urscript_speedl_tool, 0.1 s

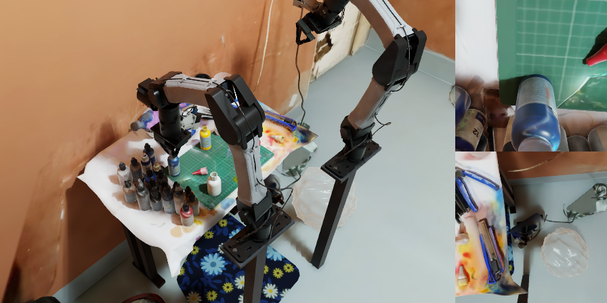R 248 716 1132, -30 90 33, 74 0 67, 92. L -163 922 839, -4 100 -1, 78 2 -63, 20. Camera 1018, 0 74 67, 100 0 0

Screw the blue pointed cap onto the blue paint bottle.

speedl(in_tool([0.000, 0.000, 0.000, 0.00, 0.00, 0.00]), a=5) # right
rq_move(0) # right
speedl(in_tool([0.003, -0.004, -0.002, 0.00, 0.00, 0.56]), a=5) # left
rq_move(235) # left
